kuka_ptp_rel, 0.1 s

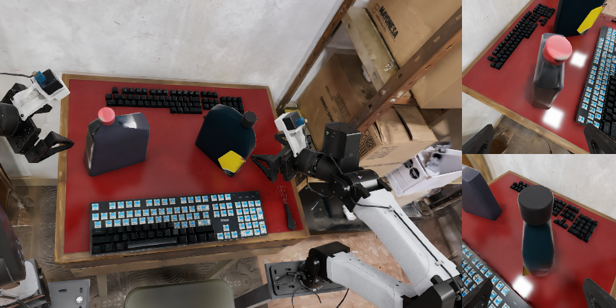R joints 10 54 36 -21 -24 -17, 278 -189 651, 63 53 -57, 63 -77 -2, 95. L joints 17 84 68 -63 48 72, 306 271 667, 34 -67 -66, -87 -48 4, 95. Camera -113 164 1325, 46 -32 -83, -14 -95 29

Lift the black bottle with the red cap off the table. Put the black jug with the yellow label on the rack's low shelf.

R: PTP_REL {A1 -0.07, A2 -0.08, A3 -0.13, A4 0.13, A5 -0.04, A6 -0.04}
L: PTP_REL {A1 -0.24, A2 1.29, A3 -0.21, A4 0.04, A5 1.13, A6 1.70}
